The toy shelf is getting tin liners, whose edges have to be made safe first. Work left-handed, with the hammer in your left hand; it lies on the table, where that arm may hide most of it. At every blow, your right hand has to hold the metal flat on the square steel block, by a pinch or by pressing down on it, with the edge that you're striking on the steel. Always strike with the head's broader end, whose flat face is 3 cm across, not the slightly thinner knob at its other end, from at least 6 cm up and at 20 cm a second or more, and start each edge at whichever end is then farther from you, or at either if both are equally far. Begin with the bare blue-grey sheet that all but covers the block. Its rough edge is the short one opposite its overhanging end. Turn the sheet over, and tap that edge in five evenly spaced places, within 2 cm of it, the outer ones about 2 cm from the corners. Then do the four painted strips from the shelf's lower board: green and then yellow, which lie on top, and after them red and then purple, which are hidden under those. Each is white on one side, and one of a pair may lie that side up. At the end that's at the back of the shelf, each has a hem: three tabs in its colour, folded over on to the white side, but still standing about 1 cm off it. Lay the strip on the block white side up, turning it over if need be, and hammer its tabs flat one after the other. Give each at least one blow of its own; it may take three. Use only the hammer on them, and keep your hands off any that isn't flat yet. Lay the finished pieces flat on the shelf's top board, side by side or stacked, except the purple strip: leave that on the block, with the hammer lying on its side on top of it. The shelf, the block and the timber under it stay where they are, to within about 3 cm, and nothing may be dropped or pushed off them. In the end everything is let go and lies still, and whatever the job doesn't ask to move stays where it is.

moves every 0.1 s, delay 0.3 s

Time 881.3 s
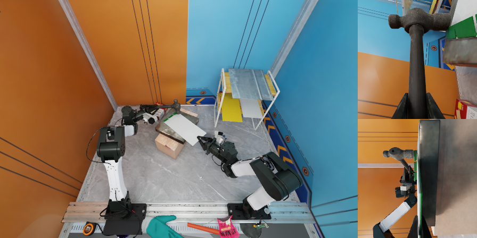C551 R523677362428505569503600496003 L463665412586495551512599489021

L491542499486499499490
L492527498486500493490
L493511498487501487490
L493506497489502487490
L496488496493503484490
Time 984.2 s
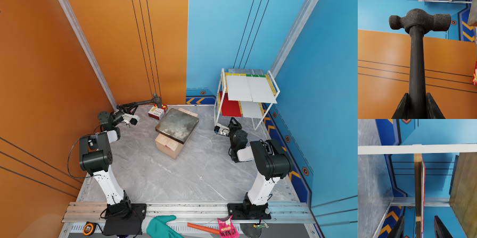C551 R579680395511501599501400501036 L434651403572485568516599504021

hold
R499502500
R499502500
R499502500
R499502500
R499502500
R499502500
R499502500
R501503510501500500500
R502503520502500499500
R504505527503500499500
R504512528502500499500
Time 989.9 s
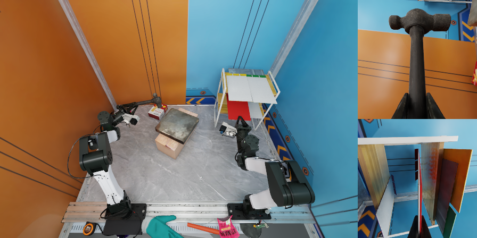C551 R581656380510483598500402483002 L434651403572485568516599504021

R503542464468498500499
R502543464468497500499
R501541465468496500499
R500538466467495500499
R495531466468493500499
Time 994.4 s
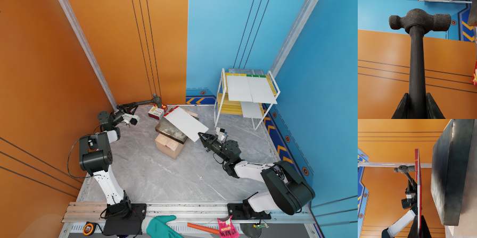C551 R523666361429497570497600502003 L434651403572485568516599504021

R498539502491502494499
R499538500490502493499
R501537499490502493499
R502537500489502492499
R503540500489502491499
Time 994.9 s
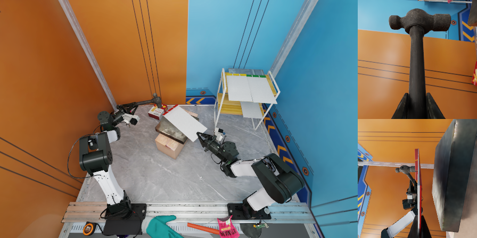C551 R521668362429493570495600506003 L434651403572485568516599504021

R503542500488502490499
R502542500488502491499
R502540500488502491499
R503540500488502491499
R503538499489502491499
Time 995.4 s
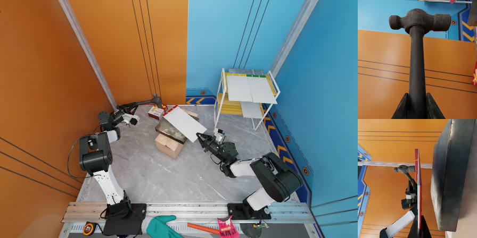C551 R521669362429493570496600505003 L434651403572485568516599504021

R503538499489502491499
R503538499489502491499
R502535500489501492499
R501529500490501494499
R500520500493500496499
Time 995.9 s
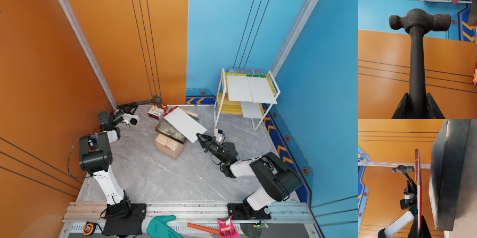C551 R522671362429495570497600504003 L434651403572485568516599504021

R500512500496500497499
R500507500497500498499
R500507500497500498499
R500507500497500498499
R500507500497500498499
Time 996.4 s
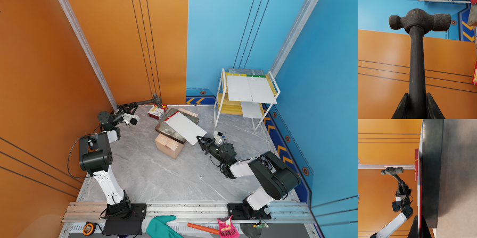C551 R522677362430503571502600497003 L434651403572485568516599504021

R500507500497500498499
R500507500497500498499
R500507500497500498499
R500507500497500498499
R500507500
R500507500
R500507499
R500507499
R500507499 L514499504498504496490
R500507500497500500499 L528498509496508492490
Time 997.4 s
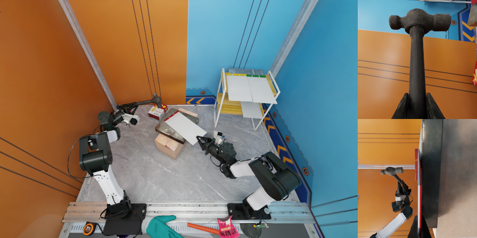C551 R522677362430504571502600497003 L434651403572485568516599504021

R500506500 L540498514494511488490
R500506500 L547499518494513485490
R500506500 L544502519493512484490
R500506499 L539502520492511483490
R500506500 L535500521492509482490
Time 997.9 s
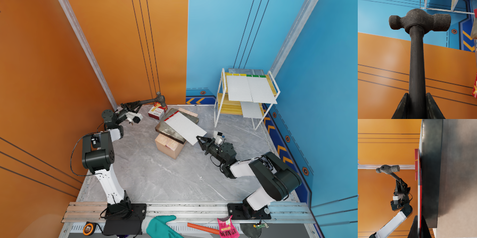C551 R522677362430504571502600497002 L443649405576483563522597499021

R500506500 L534496521492508482490
R500506500 L520511517496503494490
R500506499 L508527512499499506490
R500505500 L498543509502496517490
R500505499 L493556509502495523490
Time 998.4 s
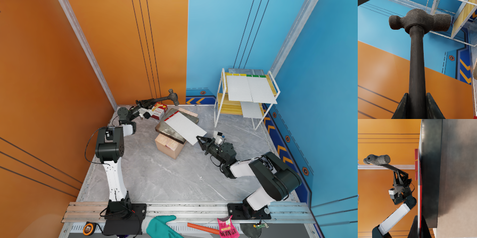C551 R522677362430504571502600497002 L462651410584477549535592484021

R500505499 L493564507501496527490
R500505499 L495567502501497529490
R500505499 L498564497502499531490
R500505499 L500559493504501532490
R500504499 L499546493500502520490
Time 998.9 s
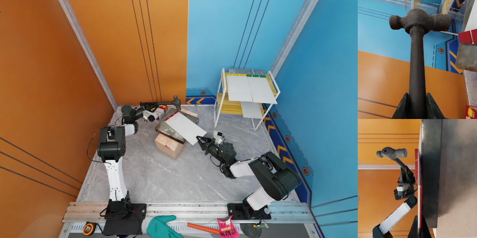C551 R522677362430504571502600497002 L463663414585491551517598487021

R501504499 L497540496493503505490
R501504499 L495542497488502499490
R501504499 L495528497487503492490
R501504499 L495512496489504486490
R501504499 L496507496491504486490
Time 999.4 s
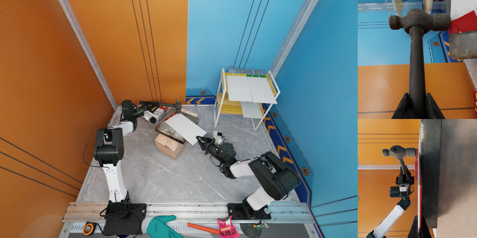C551 R522677362430504571502600496003 L465661413586501552498600502021

R501504499 L499487494495505484490
R500503500 L502469491499506481490
R500502499 L504469489502507484490
R500502499 L504464490503506483490
R500502499 L504462492503505482490
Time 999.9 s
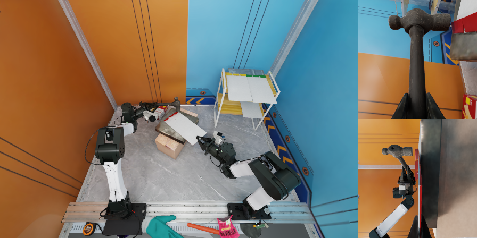C551 R522677362430504571501600496003 L462661414584495555513599490021

R500502500 L503469495502504484490
R500502500 L502493498504502497490
R500502500 L501519501504500509490
R500502500 L500542504503498519490
R501502500 L501556504502499526490
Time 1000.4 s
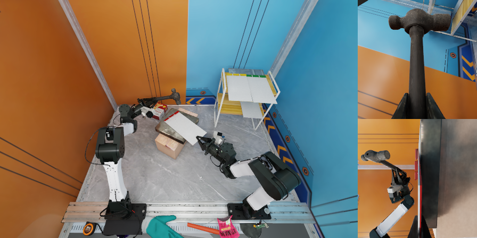C551 R522677362430504571502600496003 L463648411584479550530595490021

L501563501501499529490
L500563497502500530490
L500559493503501531490
L500552490505502532490
L498542492500503519490
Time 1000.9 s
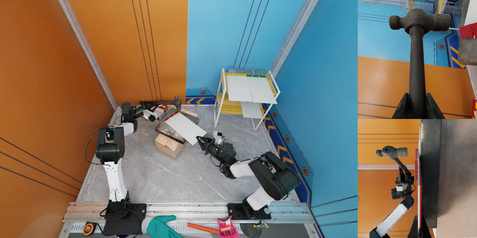C551 R522677362430504571502600496003 L464662414585495552509599494021

L495535494493503505490
L493538497488502498490
L493523496488502491490
L494507495490503485490
L495502495492504486490
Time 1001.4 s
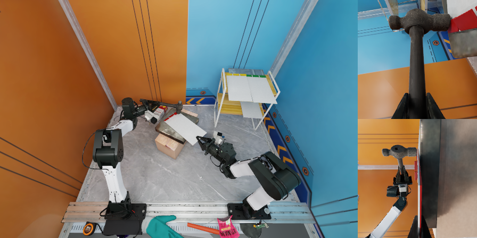C551 R522677362430504571502600496003 L466659412585505552489599509021

L499483494497506483490
L503466490501508481490
L506467488504509484490
L507462487505509483490
L507460488505508482490
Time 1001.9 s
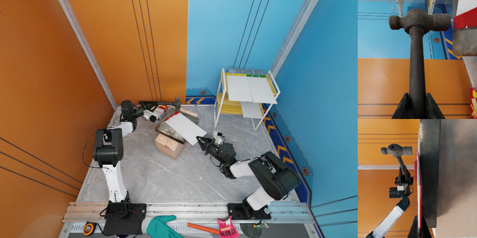C551 R522677362430504571502600496003 L463659414582498557504600497021

L506468490504507485490
L505493494505505498490
L504518497505503511490
L504540499504502521490
L503553500503501527490
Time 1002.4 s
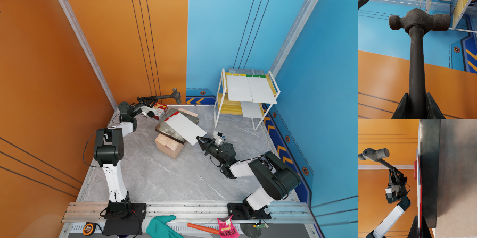C551 R522677362430504571502600496003 L463646411583481553523597499021

L503558498502501529490
L503557495503502531490
L503552491499503528490
L503547489496503526490
L500543491495504516490
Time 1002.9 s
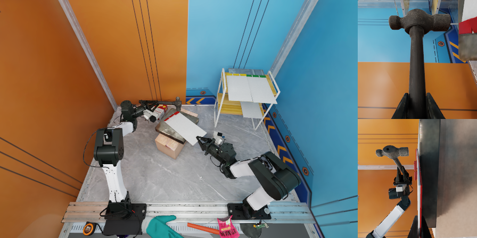C551 R522677362430504571502600496003 L464660413584499554500600501021

L497538493496505506490
L494531494493505496490
L494520494491505489490
L489511494491505484490
L487502494492506482490
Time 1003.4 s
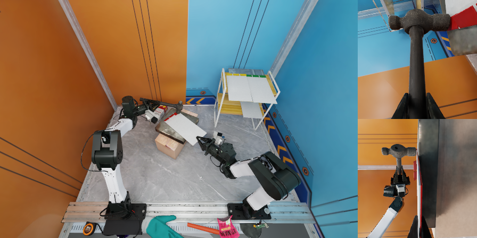C551 R522677362430505571502600496003 L467657412584509554483598511021

L488492492496507483490
L495487489500509488490
L500485486502511490490
L503488485502512492490
L503492485501512493490
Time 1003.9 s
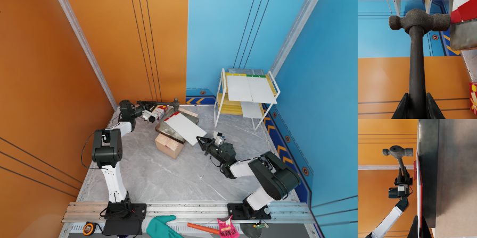C551 R522678362430505571502600496003 L460659414581501558499600499021

L501496487501510494490
L499499490500508494490
L497501493500507494490
L496503494499506494490
L497505495498505496490
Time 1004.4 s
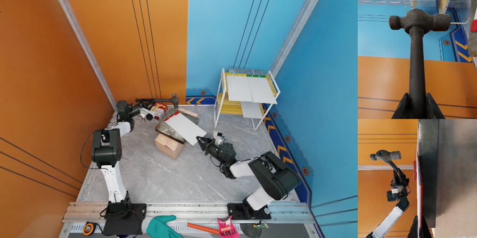C551 R522678362430505571502600495003 L460652411584491554510600501021

L498507496498504497490
L498508497499503499490
L499510498499503499490
L499511499498503500490
L498512499498502500490
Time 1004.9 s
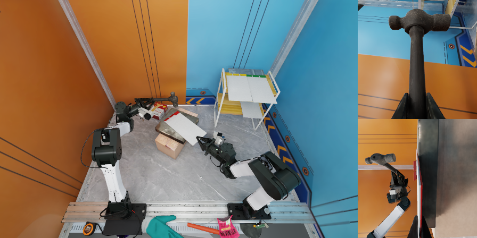C551 R522678362430505571502600495003 L459649410585486551515599501021

L498512500
L498510501
L499507501
L500504500
hold
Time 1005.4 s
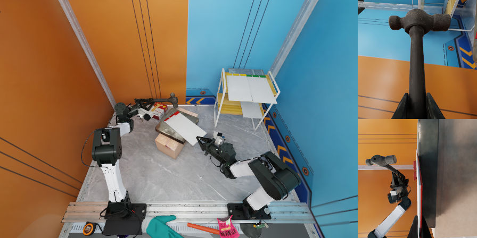C551 R522678362430505571502600495003 L459650410586486549516599501021

hold
hold
hold
hold
hold
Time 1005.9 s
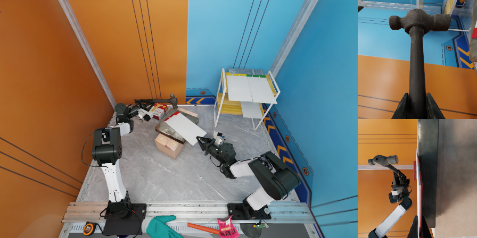C551 R522678362430505571502600495003 L458652410586486549516599500021

R499499500501500499498 L498497496497500494490
L495495492494500489490
L493493489492499484490
L490489489491498481490
L488486491491496480490
L486483493491495478490
L487499498496493491490
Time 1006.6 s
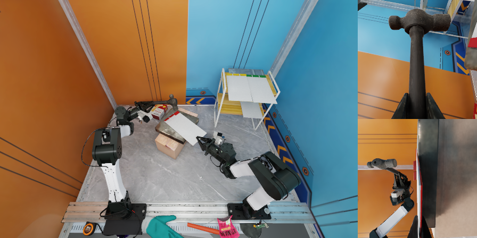C551 R522678362430505571502600495003 L458653406586483549524597491021

L488514502500493505490
L489527504505492516490
L492537505505493523490
L496542502505495528490
L500541499506498531490
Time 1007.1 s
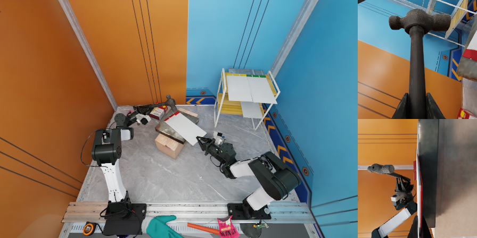C551 R522678362430505571502600495003 L456657403583480552533593482021

L502537496508500532490
L502551496506501534490
L501544497500502520490
L499536498494502506490
L497538498489501499490
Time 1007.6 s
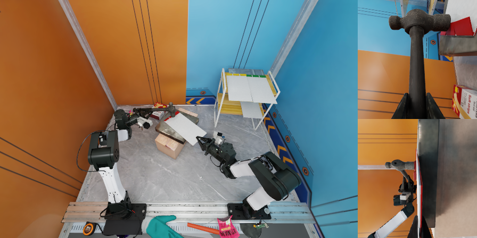C551 R522678362430505571503600496003 L455664404583498556507600494021

L497523498489501493490
L498507498490502487490
L499502498492503488490
L501483496496504485490
L503463494501505482490
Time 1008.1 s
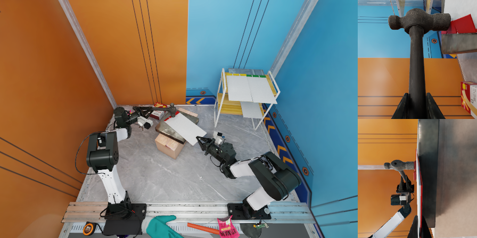C551 R522678362430505571502600496003 L455662404582499557503600498021

L503460493504505485490
L504452493507504484490
L504448494507503482490
L503455497506502484490
L501480500507500497490
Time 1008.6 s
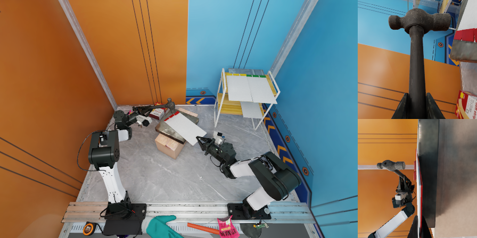C551 R522678362430505571503600496003 L454658404581488557522597489021

L501506503507498510490
L501528506505497520490
L501542505504498526490
L502548503503498529490
L501548499504499531490
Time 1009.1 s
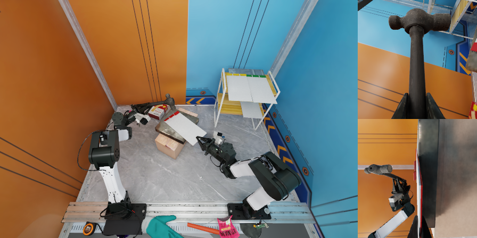C551 R522678362430505571503600496003 L455652402582481554527596493021

L501544495505500532490
L501547493506501534490
L499540496500501520490
L496532497493501505490
L493534499489500499490
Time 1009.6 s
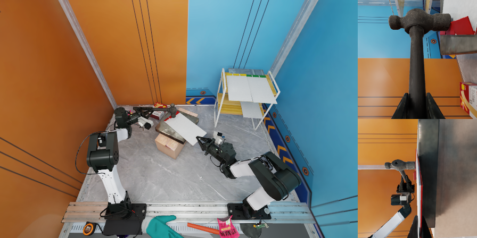C551 R522678362430505571503600496003 L457661403583501556498600502021

L494519499489501492490
L495503498491502487490
L496499498493503487490
L499479496498504485490
L503460494503505482490
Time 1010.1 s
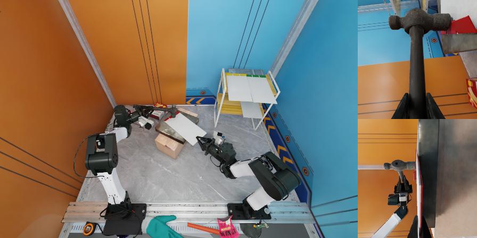C551 R522678362430505571503600496003 L457660403583502556494600505021

L506457491506506485490
L507450490508506484490
L507447491508505482490
L505455493507504485490
L504481496507502498490
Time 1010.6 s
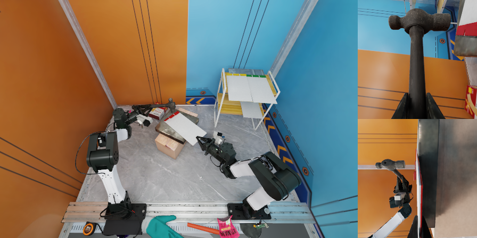C551 R522678362430505571503600496003 L455655404581490558514599498021

L503506500507500511490
L502527503505499521490
L503540503504499527490
L503545500503499530490
L502543497505500531490
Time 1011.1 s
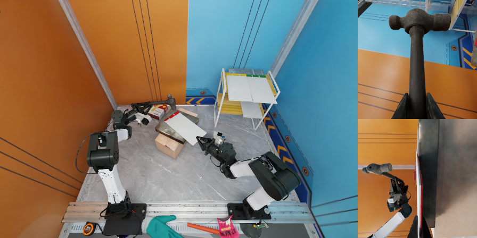C551 R522678362430505571503600496003 L456650401582483555520598502021

L502539493501501529490
L502544492496502527490
L499540496495502516490
L495534497496502507490
L493526497493501497490
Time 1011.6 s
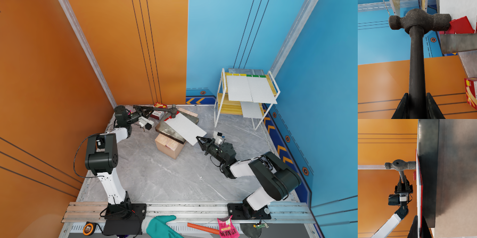C551 R522678362430505571503600496003 L458660402582504557490599507021

L493515498492502490490
L488506498491502485490
L486496497493504484490
L486486495497505485490
L493482493502506490490
